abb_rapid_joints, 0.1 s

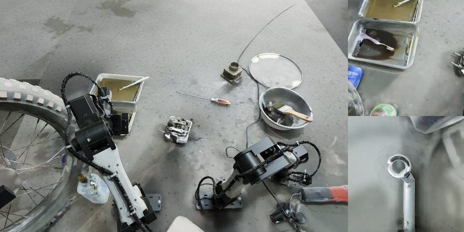R joints -67 94 46 -30 15 47, 74 -465 17, -16 -30 -94, -90 44 2, 9. L joints 29 60 96 -84 16 23, 203 232 371, 70 6 -71, 1 -100 -7, 94. Camera -190 20 968, 56 -1 -83, -3 -100 -1
T_ROB_R: MoveAbsJ [-66.8,93.6,45.6,-29.6,15.4,47.2], vmax, fine, tool0;
T_ROB_R: g_MoveTo 9.0;
T_ROB_L: MoveAbsJ [28.9,59.7,95.9,-84.4,16.4,23.4], vmax, fine, tool0;
T_ROB_L: g_MoveTo 94.0;

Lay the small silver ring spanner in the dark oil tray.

T_ROB_R: MoveAbsJ [-65.2,85.2,52.0,-43.0,15.7,49.4], vmax, fine, tool0;
T_ROB_R: g_MoveTo 0.0;
